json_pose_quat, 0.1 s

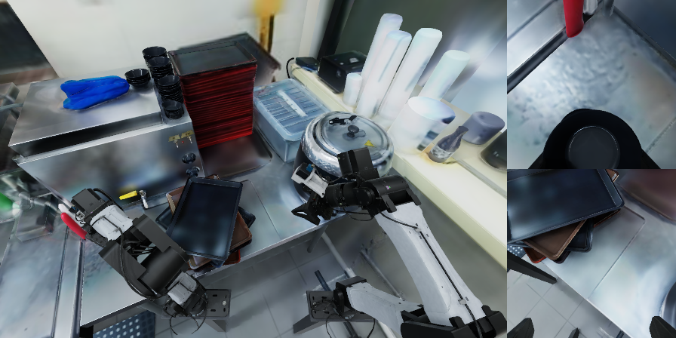R 218 -80 292, 32 62 -72, 89 -46 -1, 86. L 191 547 119, 19 49 -85, 94 -35 0, 62. Camera -122 64 829, 65 -1 -76, 1 -100 2
{"right": {"position": [0.218, -0.080, 0.292], "rotation": [0.196, -0.793, -0.480, -0.319], "gripper": 0.086}, "left": {"position": [0.191, 0.547, 0.119], "rotation": [0.155, -0.790, -0.548, -0.228], "gripper": 0.062}}

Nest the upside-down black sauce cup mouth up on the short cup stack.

{"right": {"position": [0.219, -0.079, 0.293], "rotation": [0.198, -0.794, -0.479, -0.318], "gripper": 0.087}, "left": {"position": [0.183, 0.546, 0.086], "rotation": [0.151, -0.789, -0.550, -0.229], "gripper": 0.050}}
